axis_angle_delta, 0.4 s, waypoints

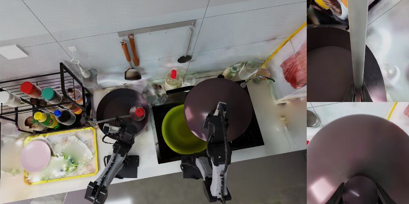R 217 -267 395, 75 -28 -61, -29 -95 9, 47. L 242 256 131, 79 47 -40, 59 -37 72, 11. Camera -4 11 1423, 26 2 -97, 0 -100 -2

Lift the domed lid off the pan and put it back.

right position: 0.0 0.0 0.0; rotation: 0.09 -1.00 -0.02 0.1; gripper: 0.4
left position: -0.5 0.3 -1.3; rotation: -0.78 0.27 0.56 2.7; gripper: 0.0
